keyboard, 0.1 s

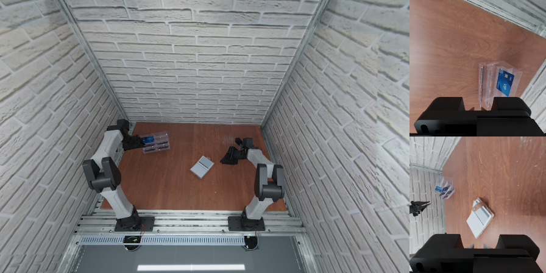R 135 826 450, -73 62 29, 63 77 -4, 19. L -379 781 541, 4 96 26, -25 -24 94, 14. Camera 935, 2 78 62, 100 -2 0

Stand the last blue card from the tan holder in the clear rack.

L> d1 r1 s2 x1
